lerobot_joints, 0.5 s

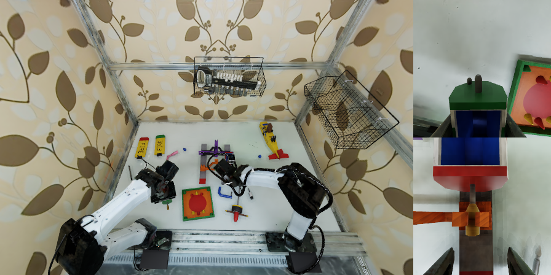R joints 49 104 57 -23 24 47, 295 -70 35, 51 -3 -86, -4 -100 1, 55. L joints -28 61 42 -64 -7 -46, 165 239 102, 17 5 -98, 29 -96 0, 44. Camera -124 31 871, 64 3 -77, 2 -100 -2
{"right_j1.pos": 48.7, "right_j2.pos": 103.9, "right_j3.pos": 56.8, "right_j4.pos": -23.3, "right_j5.pos": 24.1, "right_j6.pos": 46.6, "right_grip.pos": 58, "left_j1.pos": -28.2, "left_j2.pos": 61.0, "left_j3.pos": 42.0, "left_j4.pos": -64.2, "left_j5.pos": -6.8, "left_j6.pos": -45.9, "left_grip.pos": 46}

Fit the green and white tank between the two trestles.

{"right_j1.pos": 52.3, "right_j2.pos": 98.3, "right_j3.pos": 58.4, "right_j4.pos": -31.7, "right_j5.pos": 24.8, "right_j6.pos": 49.6, "right_grip.pos": 58, "left_j1.pos": -29.3, "left_j2.pos": 76.9, "left_j3.pos": 59.5, "left_j4.pos": -65.3, "left_j5.pos": -5.5, "left_j6.pos": -41.0, "left_grip.pos": 0}
